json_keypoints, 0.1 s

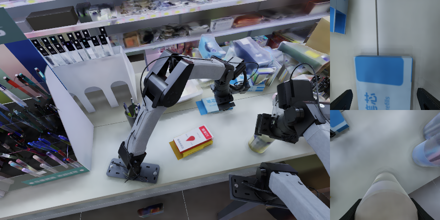R 169 -239 120, 42 -7 -91, -17 -98 0, 64. L 371 -106 39, 28 -17 -94, -92 -33 -21, 91. Camera -180 19 630, 61 18 -77, 17 -98 -9
{"right": {"points": [119.1, -230.1, 228.6, 176.6, -197.4, 120.0, 161.9, -280.3, 119.9]}, "left": {"points": [337.6, -85.1, 152.4, 319.9, -124.6, 27.4, 422.2, -87.5, 50.8]}}

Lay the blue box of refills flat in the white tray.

{"right": {"points": [119.0, -230.1, 228.5, 175.2, -204.5, 119.8, 163.1, -273.2, 119.8]}, "left": {"points": [334.8, -81.7, 139.1, 314.8, -119.4, 13.8, 418.2, -82.5, 36.2]}}
